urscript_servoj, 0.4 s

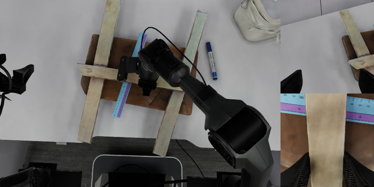R joints 41 123 -94 1 65 -43, 323 -22 89, 0 5 -100, 99 -12 -1, 38. L joints 21 60 -51 -38 51 55, 293 304 287, 70 -24 -68, -32 -95 1, 72. Camera 102 -9 859, 22 1 -98, 4 -100 0
servoj([0.7117, 2.1477, -1.6399, 0.0203, 1.1315, -0.7548]) # right
rq_move(158) # right
servoj([0.3699, 1.0395, -0.8873, -0.6621, 0.8916, 0.9624]) # left
rq_move(71) # left

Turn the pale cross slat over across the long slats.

servoj([0.7121, 2.1611, -1.6518, 0.0190, 1.1421, -0.7533]) # right
rq_move(105) # right
